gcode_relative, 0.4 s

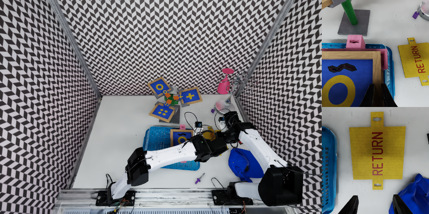R 275 -289 113, 25 1 -97, 6 -100 0, 51. L 243 -112 186, 70 -1 -71, -4 -100 -2, 12. Camera -107 58 905, 63 1 -78, -1 -100 -1

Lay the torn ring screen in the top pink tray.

T1 G91 G1 X0.0 Y0.0 Z0.0 A0.0 B0.0 C0.0 S51.8
T2 G91 G1 X4.4 Y-1.1 Z-8.6 A-0.1 B-0.1 C0.1 S0.0
